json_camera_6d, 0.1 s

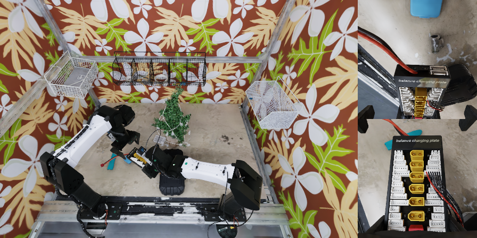R -155 224 782, -62 16 77, 52 -65 55, 67. L -238 153 775, 16 71 68, 51 -65 56, 90. Camera 890, 0 -64 -77
{"right": {"position": [-0.155, 0.224, 0.782], "rotation": [-0.590, -0.741, -0.320, 0.519, -0.653, 0.552], "gripper": 0.067}, "left": {"position": [-0.238, 0.153, 0.775], "rotation": [-0.845, -0.256, 0.469, 0.510, -0.652, 0.562], "gripper": 0.090}}

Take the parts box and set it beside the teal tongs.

{"right": {"position": [-0.154, 0.221, 0.779], "rotation": [-0.581, -0.744, -0.329, 0.521, -0.651, 0.552], "gripper": 0.026}, "left": {"position": [-0.231, 0.178, 0.802], "rotation": [-0.838, -0.257, 0.481, 0.519, -0.648, 0.557], "gripper": 0.091}}
